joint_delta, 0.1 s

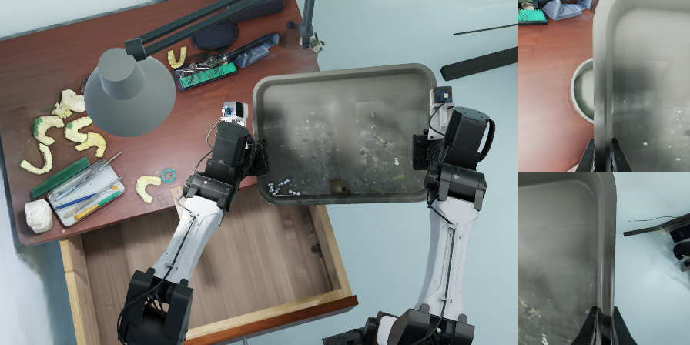R joints -31 80 74 -44 -5 -17, 334 -413 221, 59 -25 -77, -26 -96 11, 15. L joints -34 116 86 -15 10 -25, 441 -99 117, 49 -53 -69, -35 -85 41, 15. Camera 9 19 1354, 29 -8 -95, -27 -96 0

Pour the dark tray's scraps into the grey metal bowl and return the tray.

R502531536499515510486 L511547566493541510485
